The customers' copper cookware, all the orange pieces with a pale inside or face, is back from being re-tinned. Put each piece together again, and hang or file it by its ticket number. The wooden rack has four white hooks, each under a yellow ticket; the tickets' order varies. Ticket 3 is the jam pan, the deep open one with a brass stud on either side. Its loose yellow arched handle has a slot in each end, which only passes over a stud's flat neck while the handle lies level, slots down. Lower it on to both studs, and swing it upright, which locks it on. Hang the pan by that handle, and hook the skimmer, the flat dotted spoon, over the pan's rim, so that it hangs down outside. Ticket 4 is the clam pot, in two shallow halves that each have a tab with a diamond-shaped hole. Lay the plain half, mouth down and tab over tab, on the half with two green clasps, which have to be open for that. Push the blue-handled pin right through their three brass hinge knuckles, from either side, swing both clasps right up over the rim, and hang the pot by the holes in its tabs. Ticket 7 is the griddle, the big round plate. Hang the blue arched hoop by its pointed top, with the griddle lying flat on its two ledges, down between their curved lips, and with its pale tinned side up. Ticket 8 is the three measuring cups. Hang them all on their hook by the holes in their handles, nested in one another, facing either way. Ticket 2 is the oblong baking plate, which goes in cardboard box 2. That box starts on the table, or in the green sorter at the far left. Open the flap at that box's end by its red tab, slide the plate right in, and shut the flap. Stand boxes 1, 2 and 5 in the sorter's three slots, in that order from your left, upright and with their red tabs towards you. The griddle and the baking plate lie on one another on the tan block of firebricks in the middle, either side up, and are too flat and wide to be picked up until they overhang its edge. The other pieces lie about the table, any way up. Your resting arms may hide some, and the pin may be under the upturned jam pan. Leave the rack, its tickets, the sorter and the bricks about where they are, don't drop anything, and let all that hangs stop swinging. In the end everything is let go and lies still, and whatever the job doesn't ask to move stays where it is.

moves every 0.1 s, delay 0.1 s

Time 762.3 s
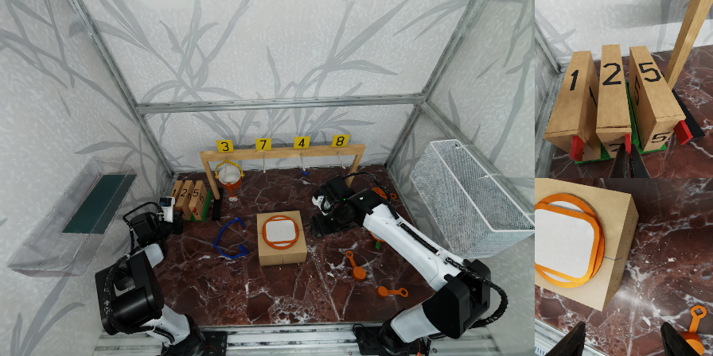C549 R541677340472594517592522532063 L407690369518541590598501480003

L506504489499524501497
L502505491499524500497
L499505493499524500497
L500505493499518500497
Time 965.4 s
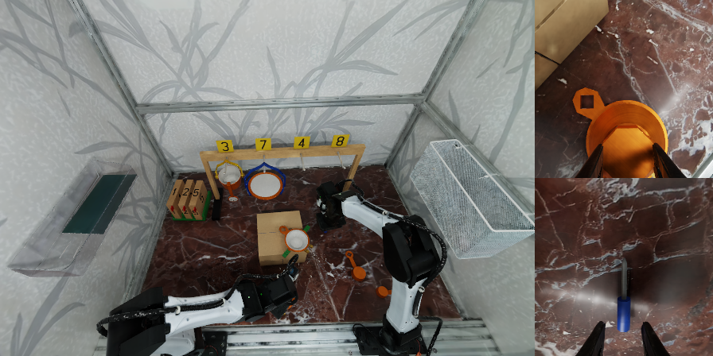C549 R556712361497599514598500521029 L508709298535588532572497430042

hold
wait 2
R500505500
R500508500
R500511499
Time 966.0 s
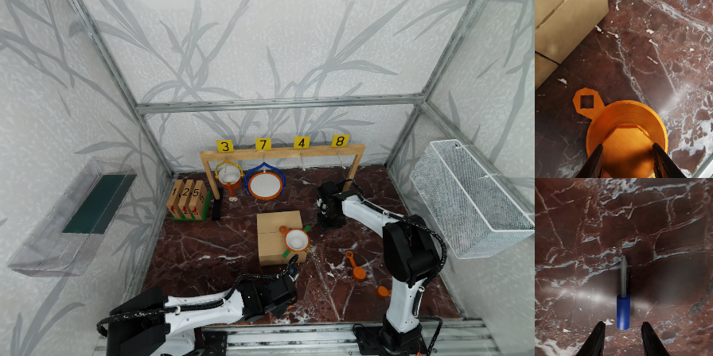C549 R556713361497599513598500521029 L508709298535588532572497430042

R500512499
R500514498
R500515498
R500515498
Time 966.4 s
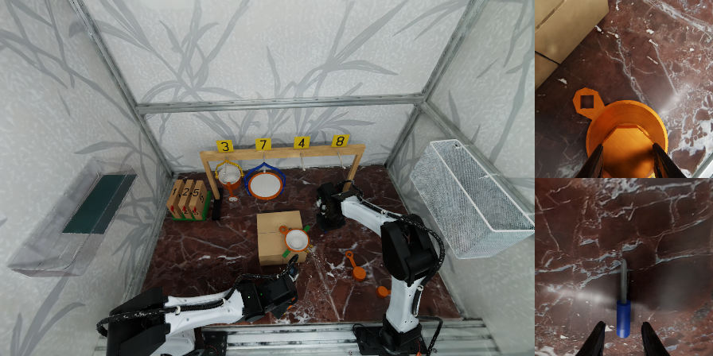C549 R556715361497599513598500521029 L508709298535588532572497430042

R500512498
R500509498
R500506498
R501506497
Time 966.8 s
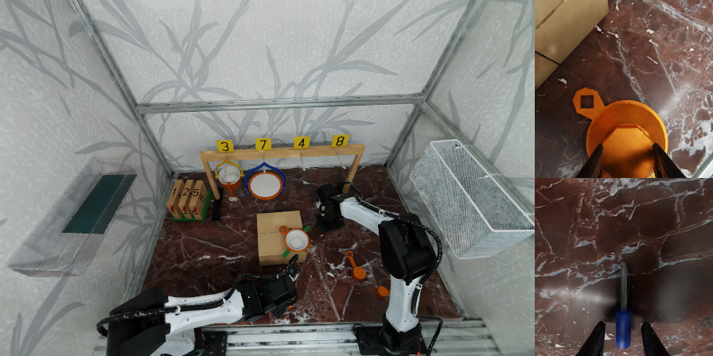C549 R556716362497599513598500521029 L508709298535588532572497430042

R501506497
R501505497
R500502499
hold
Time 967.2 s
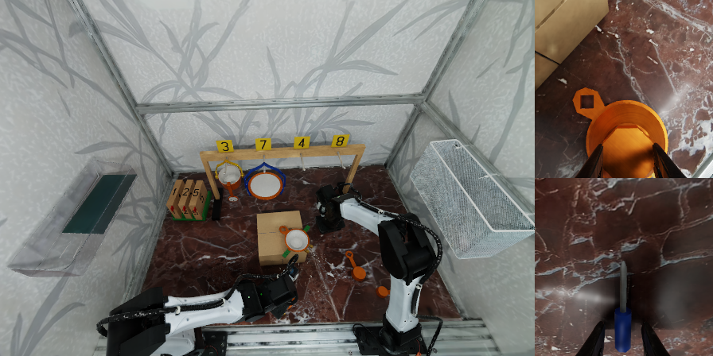C549 R556718361497599513598500521029 L508709298535588532572497430042

hold
hold
hold
R500500500500501500470
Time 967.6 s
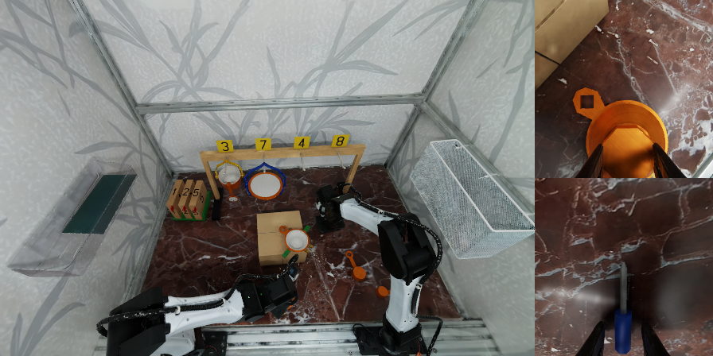C549 R556718361497599513598500521029 L508709298535588532572497430042

R500500500500501500470
R501500500500501500488
R501500500500501500489
R500500500500501500489
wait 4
L493488498
L484475496
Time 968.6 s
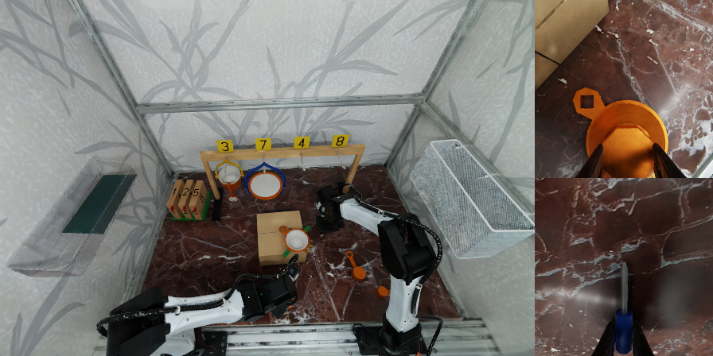C549 R556718361497599513598500521011 L508709297534589531572497430042

L487475497
L492464499502496495490
L500454502504492491490
L506449505505490488490
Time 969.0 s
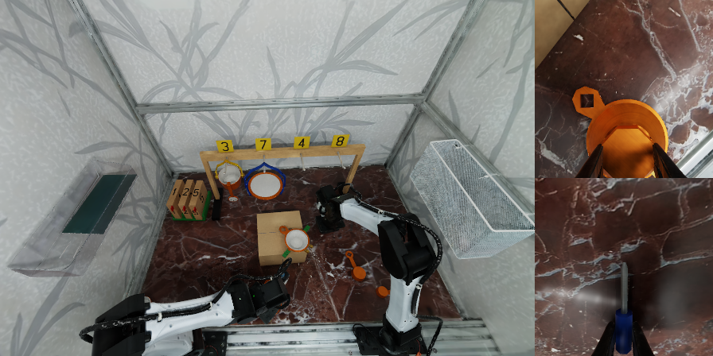C549 R556718361497599513598500521012 L494708292521594526573503432042

L511439510507487485490
L515432514509484483490
L513427515510482483490
L522427523511481484490
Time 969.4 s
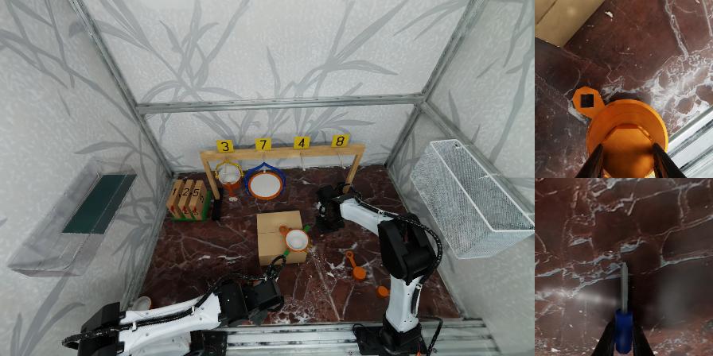C549 R556718361497599513598500521012 L488697290515595528580504441042

L531430530511481484490
L539433535511481485490
L538445531510485485490
L541449534511486485490
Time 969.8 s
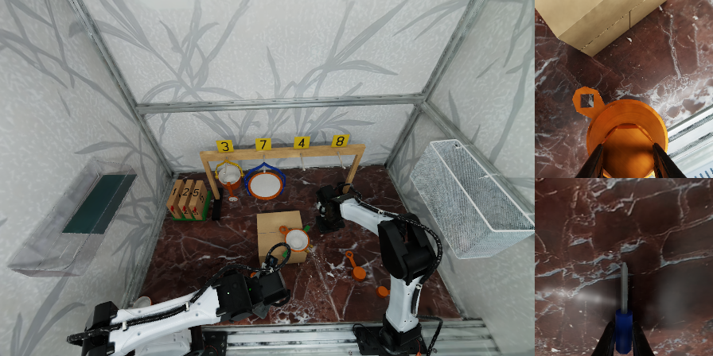C549 R556718361497599513598500521012 L492684295510594532588507453042

L544451538511486484490
L549449542511485484490
L544455536512488483490
L543455537512488483490
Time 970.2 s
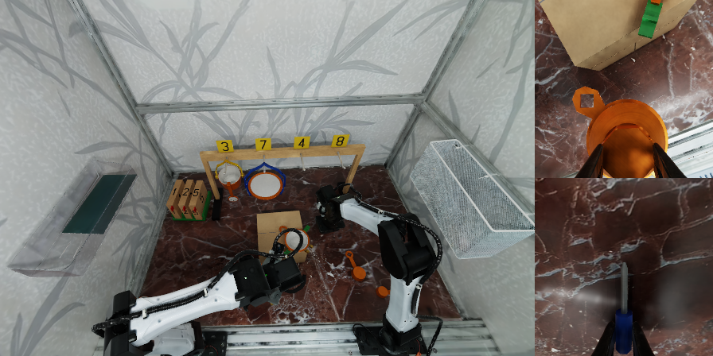C549 R556718361497599513598500521012 L499678301505594534593508464042

L543456540512487484490
L548453547513485484490
L550454552514484484490
L546456553514483484490
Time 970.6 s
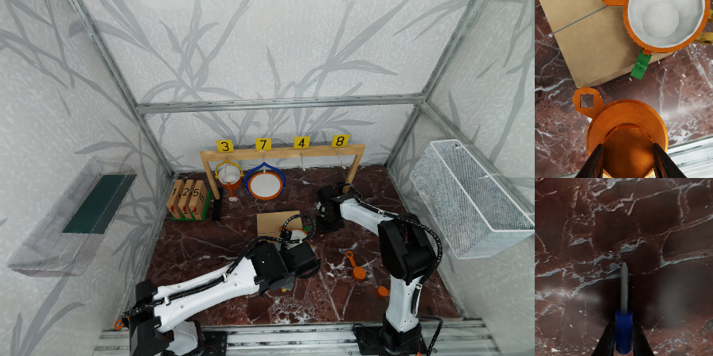C549 R556718361497599513598500521012 L506673309501593536596509474042

L544458555514482485490
L535463544514486486490
L533466545514486486490
L532469548514485487490
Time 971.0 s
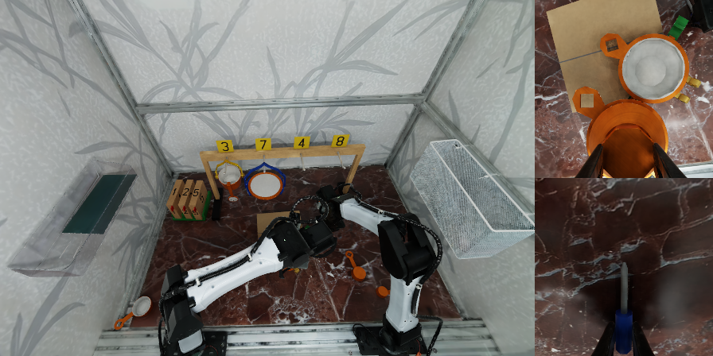C549 R556718361497599513598500521012 L513670319495592538599510487042

L538468558515483486490
L533471550515486486490
L526486539515489487490
L519498530514491488490
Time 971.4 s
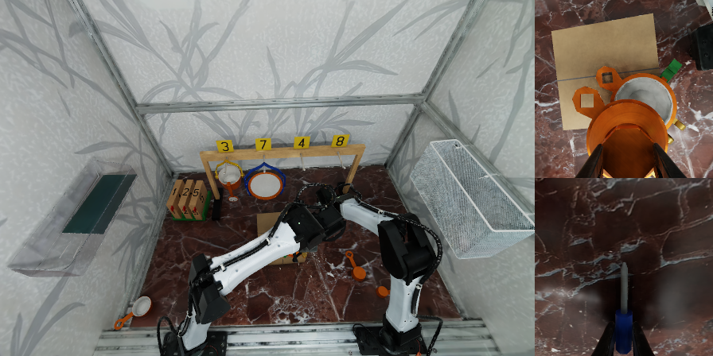C549 R556718361497599513598500521012 L518670329490591540599511500042

R499485498 L520495527514493487490
R498470497 L523487527514495485490
R498467498 L526476527515496484490
R495459490503503505490 L525475526515497484490
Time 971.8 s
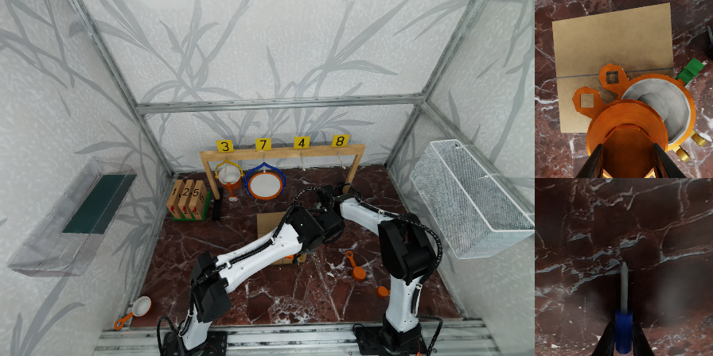C549 R556716360498599511598500521012 L517675329487591539599513503042

R491455480506506509490 L524475525515497485490
R489455473506508511490 L524475525515497485490
R489463465506509513490 L522476522513498486490
R489474462506511514490 L520478518511499487490
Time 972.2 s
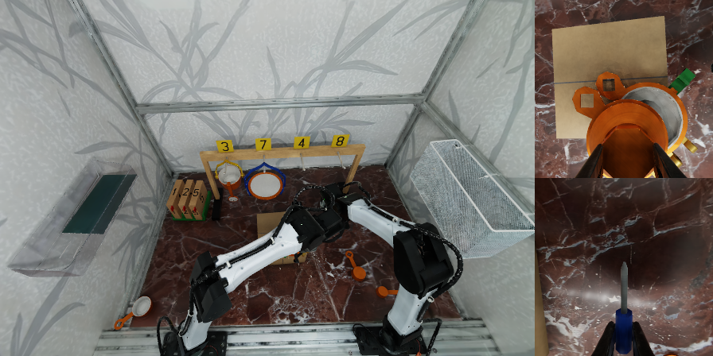C549 R555705353491598516599507514012 L519674332489589544599509506042

R491482462505511514490 L517482514508499489490
R490482465507512516490 L513487509506500492490
R489480468509512517490 L509490505504500494490
R490480470509512517490 L505494502502500496490
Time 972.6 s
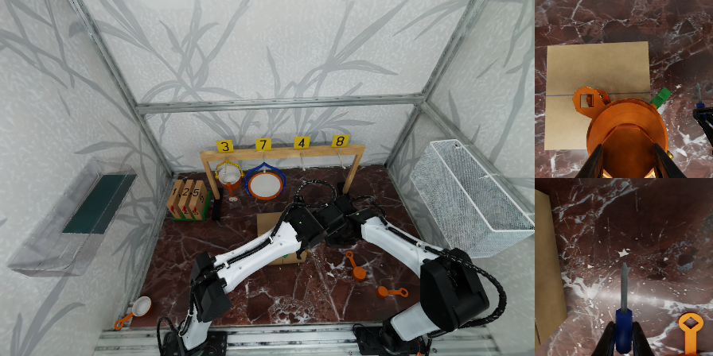C549 R556704338482597519598518503012 L522671336495587549600502507042

R488479470509512517490 L502496500
R487479470509513518490 L501497499
R488481471508512517490 L500498498
R484479472508514518490 L499499498
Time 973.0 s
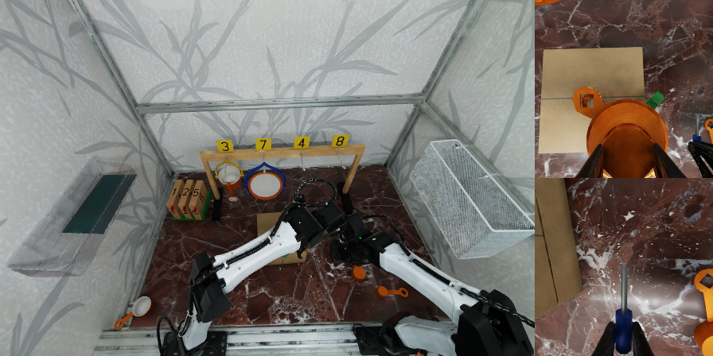C549 R554700325471592527595531494012 L523670336497586551600500507042

R479477474509516520490
R481481483507513516490
R477479489507516517490 L500502498
R473477494508519518490 L500502498
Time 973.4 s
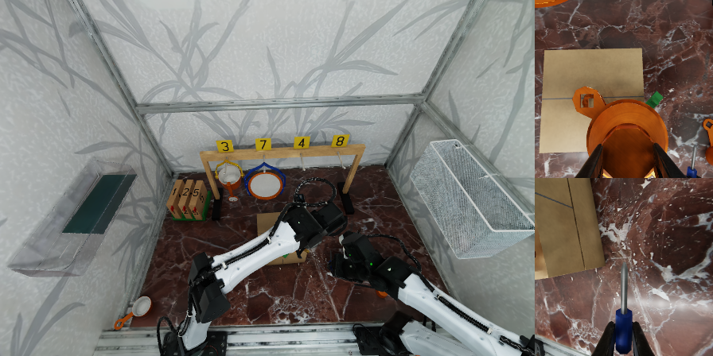C549 R549696315461585534588546486012 L523669336497586551600499507042

R466478493509519520490 L500502499
R467476497510521522490 L500502499
R470481503509522520490 L500502499
R472485504508521518490 L500502498
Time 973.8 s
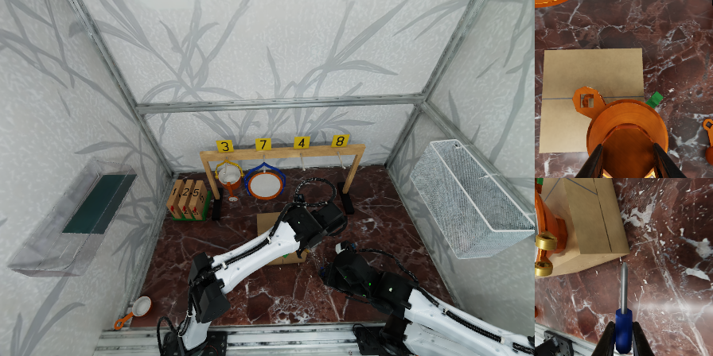C549 R538694308453578542578559479012 L523669336497586551600499507042

R474483507508519517490 L500502499
R475482509508518517490 L500502499
R476479510509517517490 L500502499
R475479509509516516490
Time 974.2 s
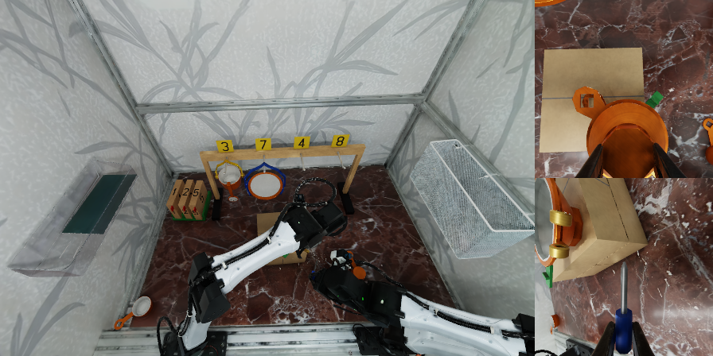C549 R530694307451571550568567472012 L523669336497586550600499507042

R475478509508516516490
R475478509508515516490
R475473509508515517490
R475470509508514517490
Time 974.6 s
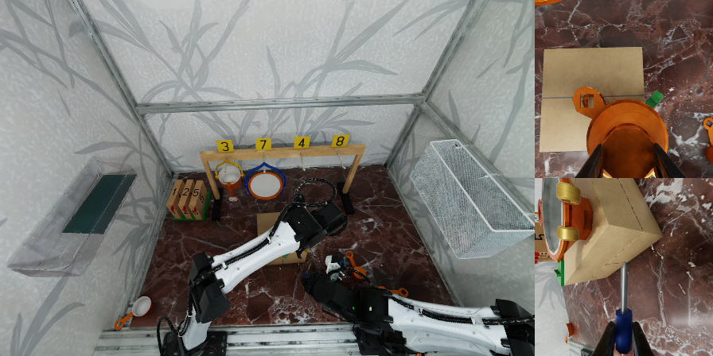C549 R523694306451566558560573468012 L523669336497586550600499507042

R478468509508512516490
R480469509507511515490
R483473508507509514490
R484476506506508513490
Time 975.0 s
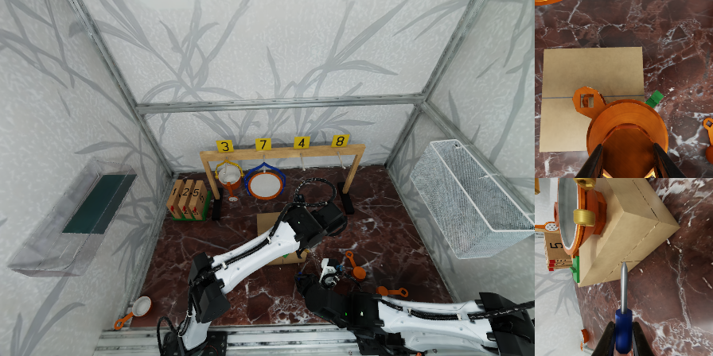C549 R518692306451560563552579466012 L523669336497586550600499507042

R485477505506507512490
R485478505505507511490
R485478505505507511490
R486477505505506510490
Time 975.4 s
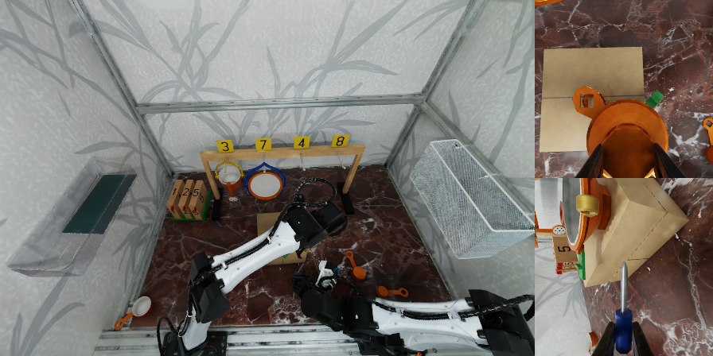C549 R515691306451557566547581465012 L523669336497586550600499507042

R489478504505505509490
R492478505505504508490
R493479505504503507490
R493480504504503507490
